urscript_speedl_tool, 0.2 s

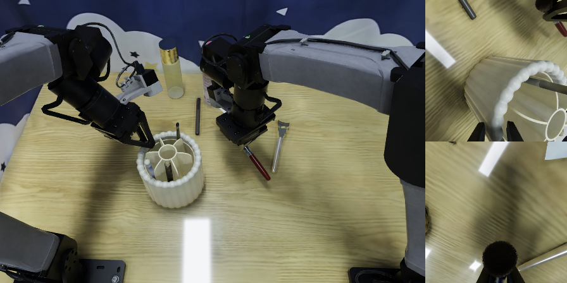R 60 552 346, -1 100 -3, 81 2 58, 16. L -138 499 317, 53 84 -10, 69 -50 -52, 24. Camera 616, -1 85 53, 100 1 0

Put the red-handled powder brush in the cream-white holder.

speedl(in_tool([0.051, -0.042, -0.112, 0.22, 0.68, -0.23]), a=5) # right
rq_move(224) # right
speedl(in_tool([0.000, 0.000, 0.000, 0.00, 0.00, 0.00]), a=5) # left
rq_move(201) # left
